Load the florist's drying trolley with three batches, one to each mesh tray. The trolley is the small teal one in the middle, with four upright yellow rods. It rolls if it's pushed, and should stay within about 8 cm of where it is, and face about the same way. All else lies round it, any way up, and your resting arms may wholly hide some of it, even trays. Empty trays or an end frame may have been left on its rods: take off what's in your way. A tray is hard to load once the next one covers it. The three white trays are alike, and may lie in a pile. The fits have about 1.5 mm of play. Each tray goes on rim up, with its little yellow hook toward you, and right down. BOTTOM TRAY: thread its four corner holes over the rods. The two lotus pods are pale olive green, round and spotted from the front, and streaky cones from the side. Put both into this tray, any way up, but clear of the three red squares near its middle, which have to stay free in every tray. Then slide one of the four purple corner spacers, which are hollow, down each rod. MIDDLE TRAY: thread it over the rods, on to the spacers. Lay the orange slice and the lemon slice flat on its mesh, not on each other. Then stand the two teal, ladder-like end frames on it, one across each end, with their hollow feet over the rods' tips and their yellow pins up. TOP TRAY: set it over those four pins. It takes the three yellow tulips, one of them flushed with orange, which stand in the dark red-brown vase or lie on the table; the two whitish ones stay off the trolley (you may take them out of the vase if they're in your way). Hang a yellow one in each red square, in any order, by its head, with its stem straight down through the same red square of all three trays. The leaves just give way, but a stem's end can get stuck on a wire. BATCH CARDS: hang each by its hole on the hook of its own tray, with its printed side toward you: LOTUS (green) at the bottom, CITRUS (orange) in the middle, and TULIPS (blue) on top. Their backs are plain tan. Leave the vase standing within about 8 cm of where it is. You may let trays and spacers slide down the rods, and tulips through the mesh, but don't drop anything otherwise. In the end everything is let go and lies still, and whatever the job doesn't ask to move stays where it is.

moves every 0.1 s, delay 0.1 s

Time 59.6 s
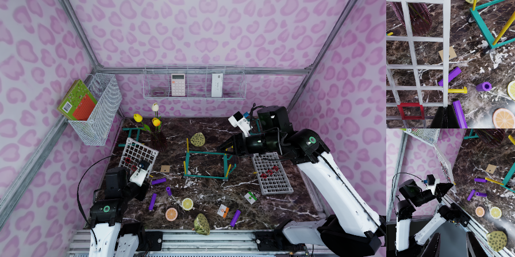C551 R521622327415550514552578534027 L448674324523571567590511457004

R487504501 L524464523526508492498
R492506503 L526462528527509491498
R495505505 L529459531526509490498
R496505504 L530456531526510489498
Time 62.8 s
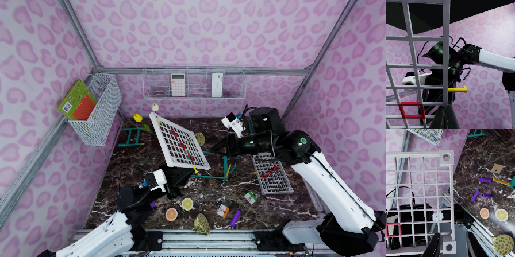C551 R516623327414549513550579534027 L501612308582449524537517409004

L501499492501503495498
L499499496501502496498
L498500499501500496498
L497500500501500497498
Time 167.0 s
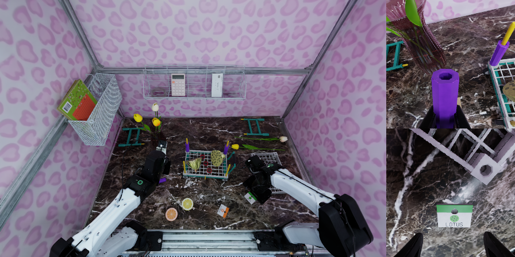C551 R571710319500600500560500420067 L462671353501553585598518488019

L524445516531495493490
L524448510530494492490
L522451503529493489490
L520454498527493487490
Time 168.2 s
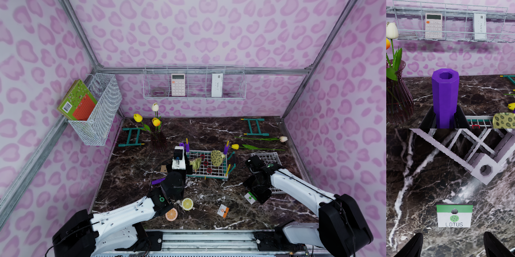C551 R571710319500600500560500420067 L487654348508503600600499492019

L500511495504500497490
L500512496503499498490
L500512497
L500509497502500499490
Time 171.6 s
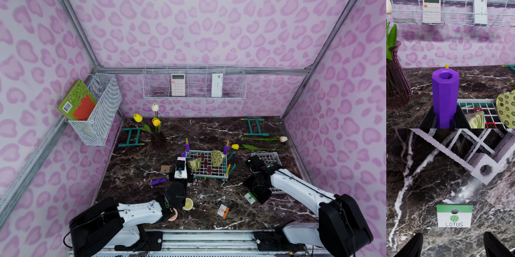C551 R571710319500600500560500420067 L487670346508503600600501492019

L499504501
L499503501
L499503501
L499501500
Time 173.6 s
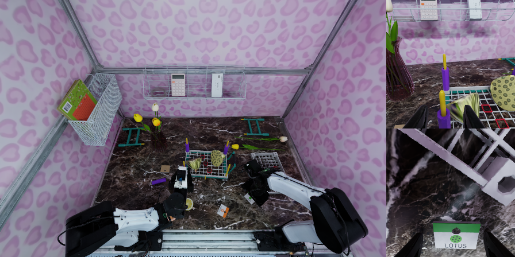C551 R571719319499600502560502420067 L488672336510505599599507489040

R502505499 L503501494495504529500
R503505498 L505496495496505529500
R503505498 L504493495496506528500
R502504498 L503492494496507528500
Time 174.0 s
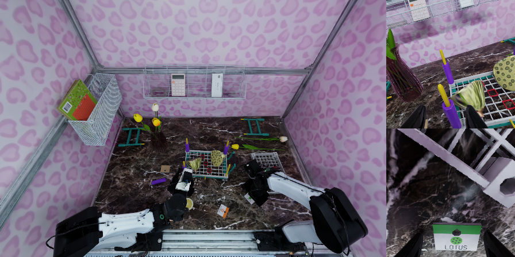C551 R571719319499600502560502420067 L488672334512511599594530485044

R502503499 L501493493495509528500
L500493493495510528500
L497497495493510527500
L496501498492511527500
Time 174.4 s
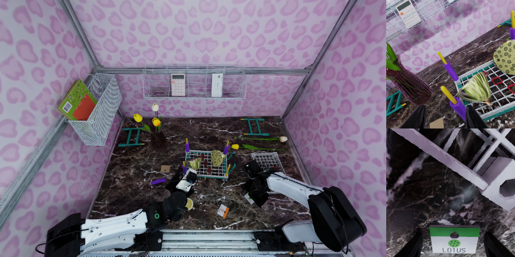C551 R571720318500600501560501420067 L488669333516518597584550477044

L490510503490510527500
L484516506488509527500
L479520506485508526500
L477521505483509524500
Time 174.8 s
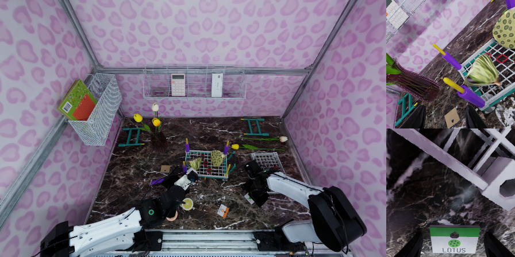C551 R571720318500600501560501420067 L484672335516531594567566467044

L475521501481509521500
L473522496480510520500
L473523489478511517500
L471523485477511515500
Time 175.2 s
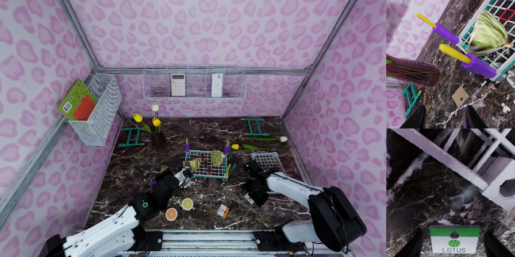C551 R571720318500600501560501420067 L474679337510551586551571452044

L471522478475511512500
L472520473474511510500
L475517466473511506500
L476515462473510503500
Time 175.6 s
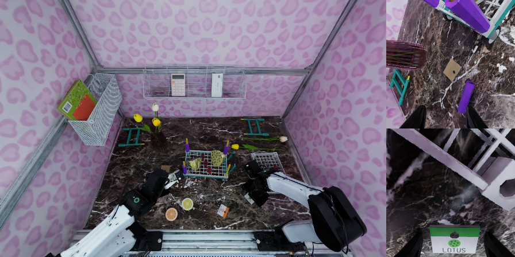C551 R571720318500600501560501420067 L462687333506570571541563434044

L479510465475508501500
L483506469476507500500
L489503483478507502500
L494501494478507503500
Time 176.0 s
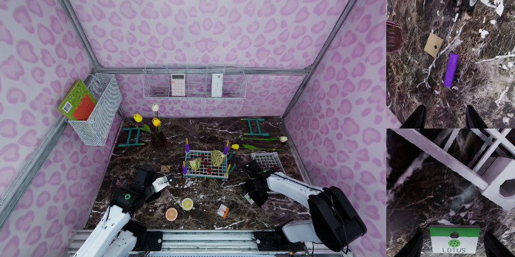C551 R571720318500600501560501420067 L453690326505584553539547421044

L498506505477508505500
L499508511477508505500
L499512516477508504500
L498513518478507503500
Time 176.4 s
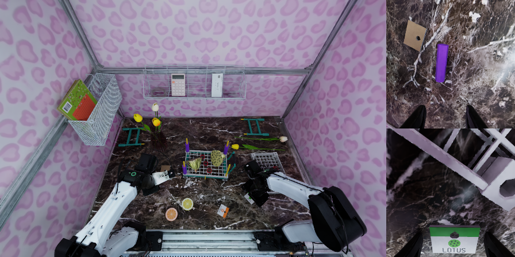C551 R571720318500600501560501420067 L452695330501596529533527410044

L498515519481506501500
L499515515484505500500
L499513511488504500500
L501510508491503499500
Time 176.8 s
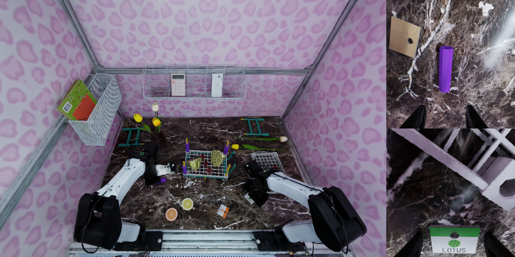C551 R571720318500600501560501420067 L450702338498599510529511405044

L501508505494502499500
L501506504496502498500
L501504503497501498500
L501503502497501498500
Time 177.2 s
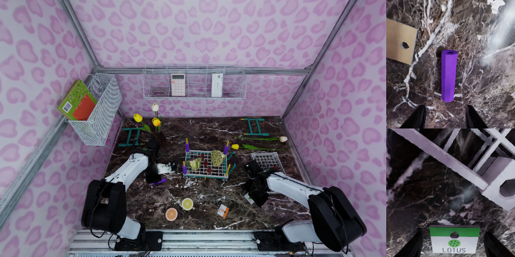C551 R571720318500600501560501420067 L450707340497600505527505404044

L502503499497501498500
L502503497496501498500
L501504495496501498500
L501505493495501498500
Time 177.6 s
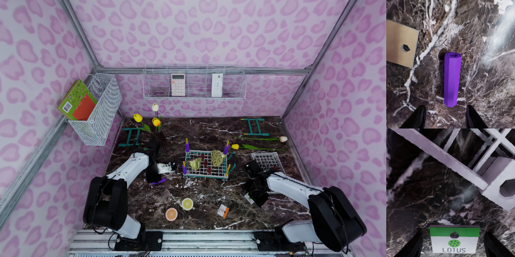C551 R571720318500600501560501420067 L450709341497600504527505404044

L501503493495500498500
L501502492495500499500
L501501491495500499500
L501500491496500499500
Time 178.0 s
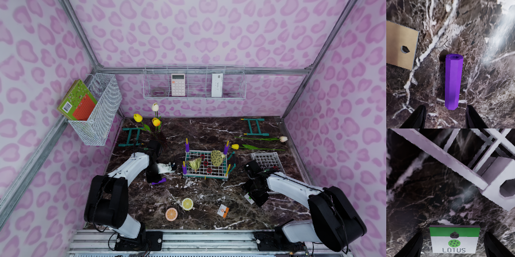C551 R571720318500600501560501420067 L450710341497600504527505404044

L501500492496500499500
L501500492496500499500
L501500493496500499500
L501500495
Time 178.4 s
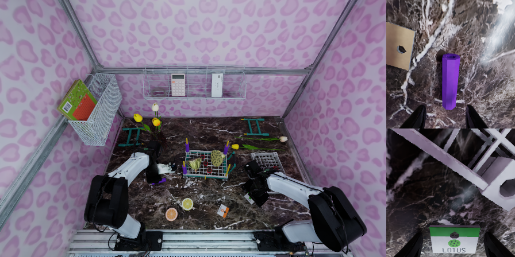C551 R571720318500600501560501420067 L450710340498600502527503404044

L500500497
hold
hold
L500499502
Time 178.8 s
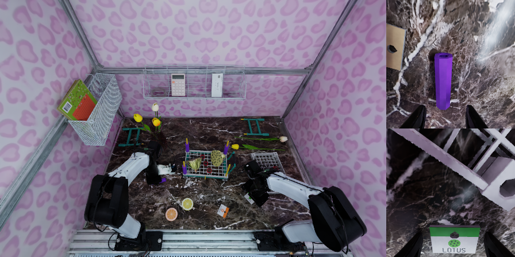C551 R571720318500600501560501420067 L450710339498600499527500404044

L500499502
L500499502
L500499502
L500499502
L500499502
L500499502
L500499502
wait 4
R501501500499500499477
R501501500499500499477
R501500501500500500487
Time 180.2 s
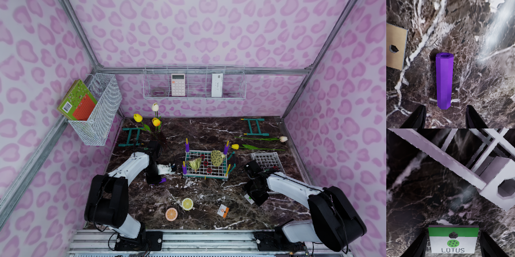C551 R572720318500600500560500420053 L450710339498600500527500404044

R500500502500501500495
R500500502500501500495
R500500502
R501496500499501500506
R501491497
R501483495498501499500
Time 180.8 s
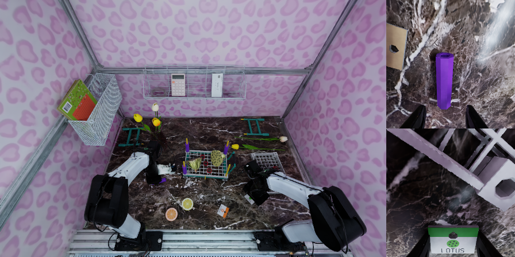C551 R572720318500600500560500420049 L450710339499600500527500404044

R501474494
R498468501501500501500
R496467507504500502500
R497476505
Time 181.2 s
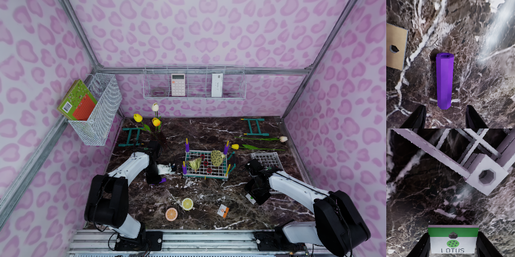C551 R572715317500600500560500420049 L450710339499600500527500404044

R498485502
R499491500
R499492500
R498492502
